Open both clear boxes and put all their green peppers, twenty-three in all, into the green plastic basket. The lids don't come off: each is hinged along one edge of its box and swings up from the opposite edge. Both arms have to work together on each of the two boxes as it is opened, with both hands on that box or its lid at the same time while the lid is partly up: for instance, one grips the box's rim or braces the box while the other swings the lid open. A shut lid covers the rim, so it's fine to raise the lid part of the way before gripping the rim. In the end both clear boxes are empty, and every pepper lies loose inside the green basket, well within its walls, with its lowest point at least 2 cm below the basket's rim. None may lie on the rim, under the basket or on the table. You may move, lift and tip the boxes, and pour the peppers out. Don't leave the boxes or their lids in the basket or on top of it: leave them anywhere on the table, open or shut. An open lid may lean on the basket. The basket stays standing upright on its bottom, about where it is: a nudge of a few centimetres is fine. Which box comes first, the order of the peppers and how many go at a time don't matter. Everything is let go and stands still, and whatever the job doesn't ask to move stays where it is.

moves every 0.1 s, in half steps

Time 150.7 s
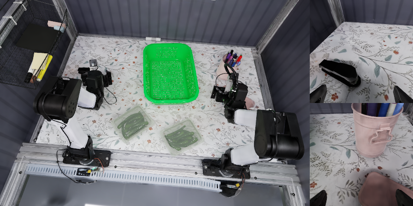C561 R590696380512550586599500486091 L426696401477536590597509521091

R494494499498498500500 L509496489496500502500
R488488497498496500500 L518492476494500505500
R477472494496490500500 L533484451487502511500
R465454493496484498500 L547472429483504516500
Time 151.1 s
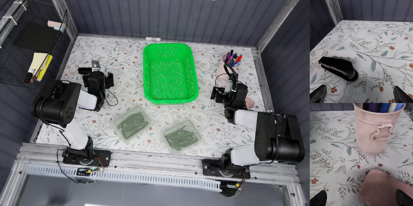C561 R589695378511552585599499488091 L431694397478538590598512518091

R451438493494478499460 L556470410478504520475
R443434489490474499460 L552478397474504525475
R436440480486472499460 L544492389468504527486
R433448470480470500462 L533504386465502529500
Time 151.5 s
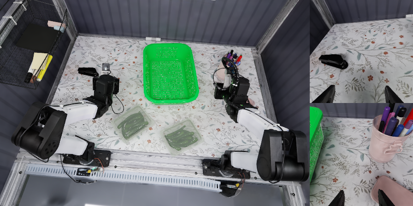C561 R581683377501553585600499499034 L444685383483542589597521508067

R428452463476468500472 L523504387465504529500
R424452459476466500490 L520498392467506529500
R415458452474464500500 L516484396470508527500
R406466445472462501500 L514476398474510527500
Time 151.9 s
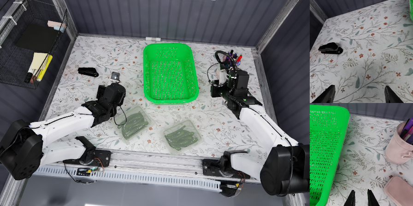C561 R569675373488560579599500515015 L453683367488552585595532494067

R402476441470460501500 L510478395474512527500
R400482437468460501500 L506478393473516529500
R402488437468460501500 L500480394475516529500
R400490437468462503500 L496480396477518528500
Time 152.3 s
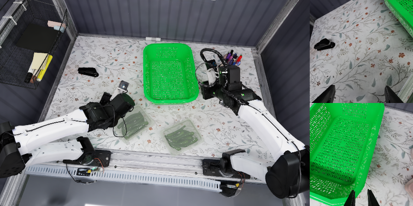C561 R553671366472569567593503536015 L460679351496561579589539475067

R402498437466462503500 L489484401481518528500
R402504437466464503500 L485484405482518526500
R402504437466466505500 L483484411484518524500
R402502439466468505500 L484484415486516523500
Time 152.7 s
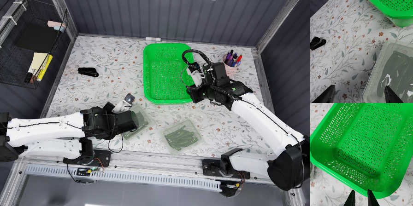C561 R537671358460577549584510553015 L464678335503568573579543456067

R402502439467468507500 L482488419486516523500
R402502441465470507500 L484492419486516523500
R402508441465472507500 L482494419488516523500
R400510443465472507500 L482494419488516521500
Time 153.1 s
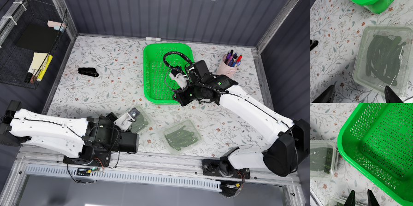C561 R521673350452582529574521564015 L467678321508574567567546442067

R400518445463472508500 L480500422490516521500
R401522449462474506500 L478504422492514523500
R422536459470480505500 L479512430494512523500
R442548465476488504500 L482518437496508520500
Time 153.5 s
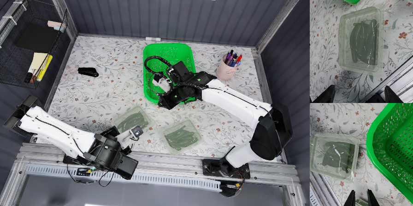C561 R507678344448585510566532569015 L468681307510578562554548431067

R465548473484494506500 L483534469499500514500
R476550482490496505500 L487548495501496508500
R483542486494498505500 L489546513503494506500
R485530491 L493538515502494504500
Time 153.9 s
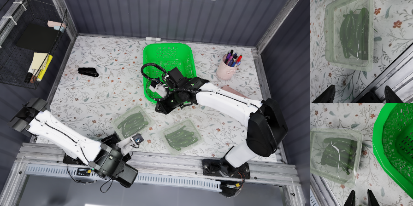C561 R505686342448585506565535568015 L467688304507579561552549430067

R485516493 L497516510
R487506495 L495506509
R489506493 L491500509505500508500
R493508491 L487498509505500508500
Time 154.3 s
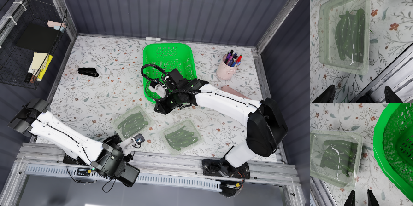C561 R504686343446584508564535568015 L469690304509580560554547430067

R495508488494498501500 L483498512507500509500
R495508488494498499500 L483496512507500509500
R497508488494498499500 L483496512507500509500
R499506492 L485496511505500508500
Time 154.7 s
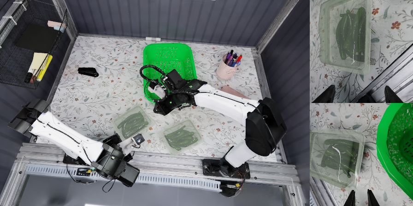C561 R503687342446584506564536568015 L468690305508579560553548430067

R500502496 L489496509505500506500
L493496507
L498496502
hold
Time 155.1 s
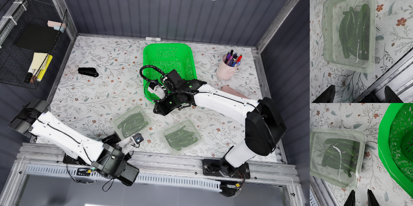C561 R503687341446584505564537568015 L467690305505579562551551431067

hold
hold
hold
hold
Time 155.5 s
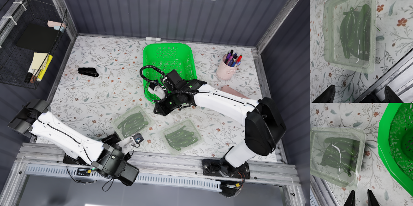C561 R503688341447585504564537568015 L467689306505578562551551431067

hold
R498496502
R500496502
R500496502
R500496502
R498496502
R498496502
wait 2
R493510511505504493528 L502512502500502500500
R488524519509506485528 L501524506500504500500
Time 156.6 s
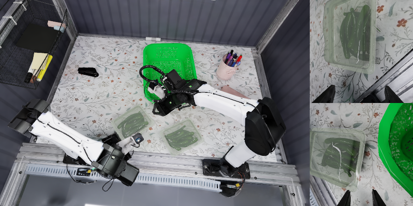C561 R502688341447585505564536568035 L467690306506578562551551431067

R485540515509506485515 L505538508
R489548511507506487500 L509548509
R495548507507506493500 L515548509
R496550504506504497500 L517550506
